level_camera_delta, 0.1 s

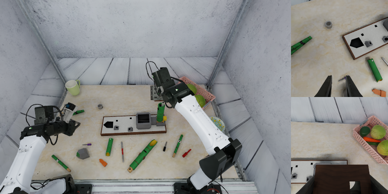R 78 563 515, -4 70 72, 100 0 5, 70. L -366 691 408, 25 75 62, 93 -1 -37, 25. Camera 881, 0 76 65, 100 0 0

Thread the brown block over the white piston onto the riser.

R499502499499499500458 L500500500500500500501
